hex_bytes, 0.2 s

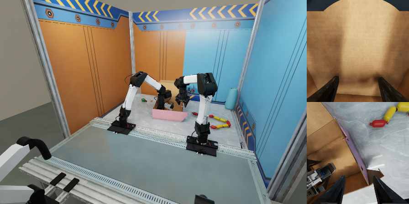R 248 494 1087, 12 95 29, 77 9 -63, 56. L 76 618 1168, 4 100 1, -20 1 -98, 80. Camera 634, 0 39 92, 100 0 0

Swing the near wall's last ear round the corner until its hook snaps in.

6FE8747D476269299866280080080080080180F259
